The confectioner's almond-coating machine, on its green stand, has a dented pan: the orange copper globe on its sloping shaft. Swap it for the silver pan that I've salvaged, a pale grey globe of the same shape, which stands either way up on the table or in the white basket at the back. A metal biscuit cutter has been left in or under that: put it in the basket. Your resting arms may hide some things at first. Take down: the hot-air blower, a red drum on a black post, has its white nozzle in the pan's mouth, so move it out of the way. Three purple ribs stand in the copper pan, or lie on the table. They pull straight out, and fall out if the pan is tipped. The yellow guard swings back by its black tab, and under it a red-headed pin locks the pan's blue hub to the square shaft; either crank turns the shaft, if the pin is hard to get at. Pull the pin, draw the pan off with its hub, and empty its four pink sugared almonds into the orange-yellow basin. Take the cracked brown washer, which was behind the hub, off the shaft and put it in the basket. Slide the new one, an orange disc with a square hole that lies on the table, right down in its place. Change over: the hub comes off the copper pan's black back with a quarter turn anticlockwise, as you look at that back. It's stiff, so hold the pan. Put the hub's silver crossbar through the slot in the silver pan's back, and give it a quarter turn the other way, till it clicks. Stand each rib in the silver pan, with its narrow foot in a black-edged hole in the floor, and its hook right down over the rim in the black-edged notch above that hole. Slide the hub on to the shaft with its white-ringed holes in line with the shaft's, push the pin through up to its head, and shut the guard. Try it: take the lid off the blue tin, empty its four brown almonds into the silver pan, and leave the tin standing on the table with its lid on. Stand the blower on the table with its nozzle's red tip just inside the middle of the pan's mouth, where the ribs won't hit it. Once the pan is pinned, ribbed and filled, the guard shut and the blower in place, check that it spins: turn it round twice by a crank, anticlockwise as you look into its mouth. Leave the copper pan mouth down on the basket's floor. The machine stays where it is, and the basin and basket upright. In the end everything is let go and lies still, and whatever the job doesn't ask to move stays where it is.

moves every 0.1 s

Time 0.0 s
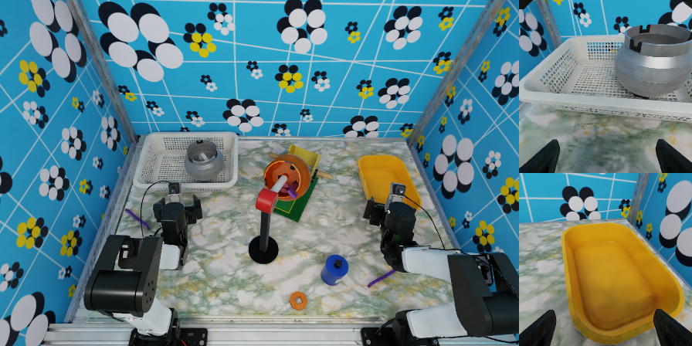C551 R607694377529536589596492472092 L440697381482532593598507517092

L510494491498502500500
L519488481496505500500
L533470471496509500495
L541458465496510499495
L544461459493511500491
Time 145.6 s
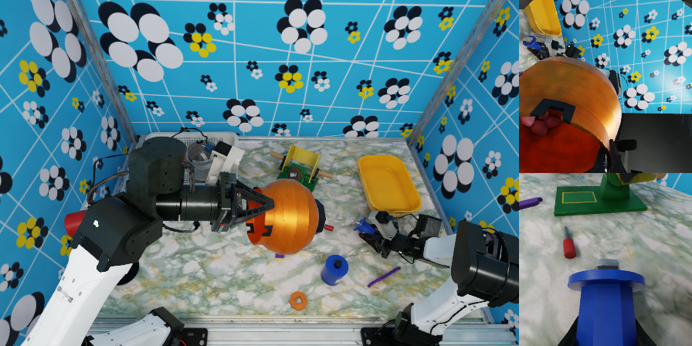C551 R588713361433547558563496577036 L507604316596525513527405484004

R495506490498498502521 L498498497501500500496
R494507489497498502519 L499497498
R494508489496498503500 L499497499
R499498487497498503500 L499496499
R503490485497498503500 L499497498502501499496
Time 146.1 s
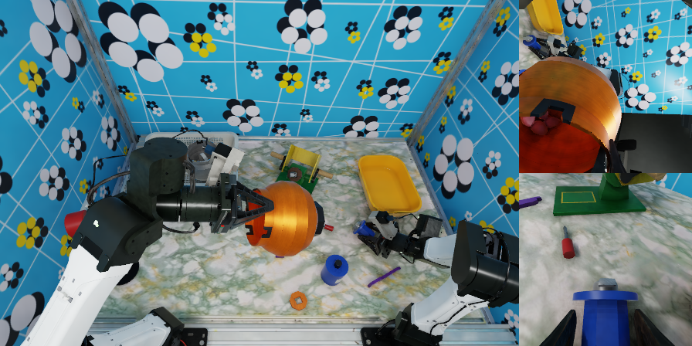C551 R589713361434547558564495577055 L507605315596526513528405485004

R504486485497498503500 L499496498
R502483485498497504500 L499497498
R498487483497496505500 L499496498
R496491481496496506500 L499496498
R495492482496496506500 L500496498
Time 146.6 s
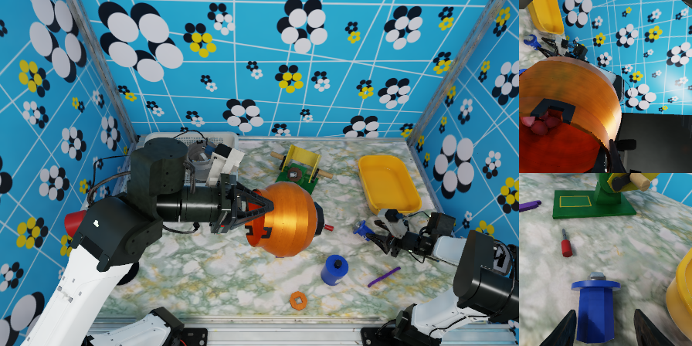C551 R593707359435548559564493576055 L507605315595527513529405486004

R494492483496496506500 L500496497
R494493484497496506500 L500496497
R493495486497496505500 L499496498
R492497488498497505500 L499496498
R492497489498497505500 L499496498
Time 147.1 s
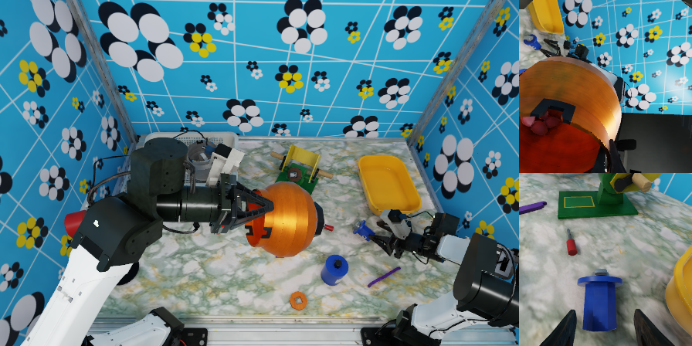C551 R594706358434548558563494577055 L507605315595527513529405486004

R492497490498497505500 L500496498
R491500489497498506500 L499499498502501500496
R490503489495498506500 L499501498
R490503489495498506500 L499502499501501500496
R490503489496498506500
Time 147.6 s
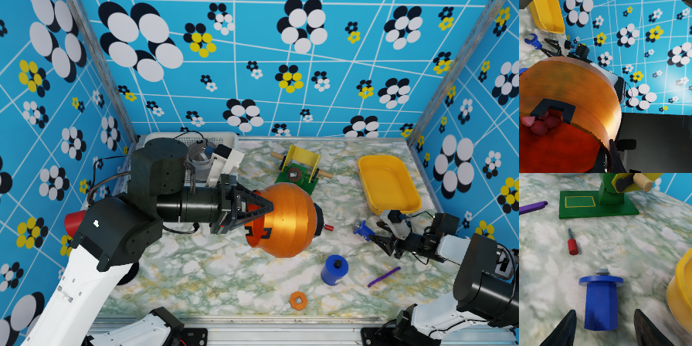C551 R594706357434549557563494577055 L507606315595527513529405486004

R491503489496498506500
R491503489496498506500
R491503489495498506500
R491503489496498506500
R491503489496498506500
R491503490496498506500
R490503490496498506500
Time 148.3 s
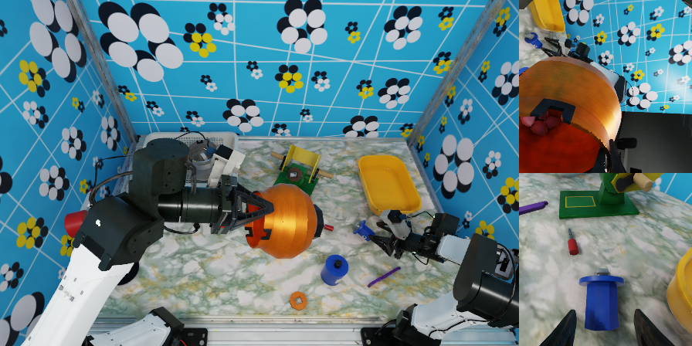C551 R594706357434549557563495577055 L507606315595528512529405486004

R490503489496498506500 L499497499
R491503490496498506500 L499497499
R491503490496498506500 L499497499
R491503490496498506500 L500497499
R491503490496498506500 L500498499
R491503490496498506500 L500498499
R491503490496498506500 L500498499
R492503490496498506500 L500498500
R493503491496499505500 L500498500
R495503493497499503500 L500498500
